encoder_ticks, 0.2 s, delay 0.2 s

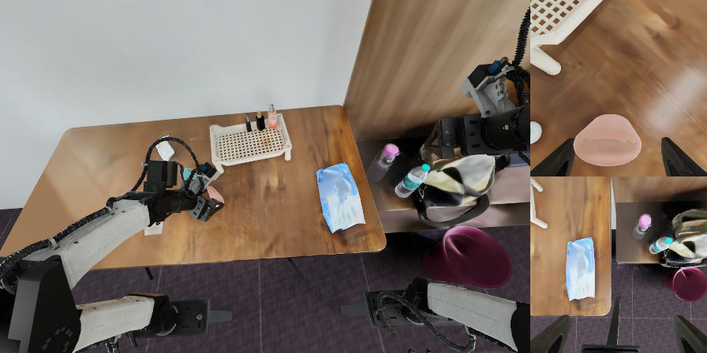R joints -12 76 98 -84 -6 -11, 272 -352 321, 48 1 -88, 0 -100 -1, 94. L joints -8 82 41 -18 23 30, 311 200 78, 41 -45 -79, -71 -70 4, 77. Camera 0 1 700, 51 5 -86, -4 -100 -8
1908,2914,3162,1093,1977,1927,94,1957,2984,2512,1840,2312,2394,77

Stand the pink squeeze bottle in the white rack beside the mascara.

1908,2914,3162,1093,1977,1927,94,1959,3035,2484,1950,2313,2396,69
